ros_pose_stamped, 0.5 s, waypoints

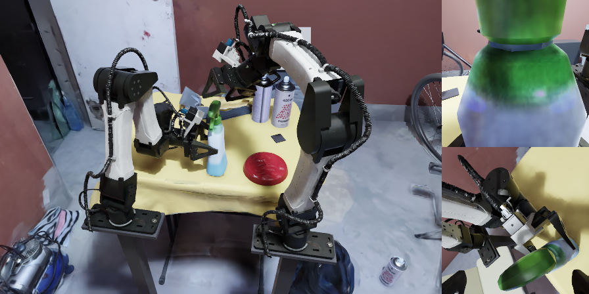R 241 4 273, 5 71 -70, 69 -53 -49, 94. L 244 11 104, -3 -100 -3, -100 3 0, 70. Camera -476 -117 721, 75 12 -66, 16 -99 0
right_pose: {position: {x: 0.2410, y: 0.0041, z: 0.2728}, orientation: {x: -0.859, y: -0.336, z: -0.168, w: 0.349}}
right_gripper: {position: 0.0936}
left_pose: {position: {x: 0.2439, y: 0.0106, z: 0.1037}, orientation: {x: 0.497, y: -0.517, z: 0.486, w: 0.501}}
left_gripper: {position: 0.0702}

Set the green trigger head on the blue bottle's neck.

right_pose: {position: {x: 0.2413, y: 0.0093, z: 0.2855}, orientation: {x: -0.943, y: -0.182, z: -0.097, w: 0.262}}
right_gripper: {position: 0.0940}
left_pose: {position: {x: 0.2455, y: 0.0108, z: 0.0979}, orientation: {x: 0.511, y: -0.509, z: 0.480, w: 0.500}}
left_gripper: {position: 0.0298}
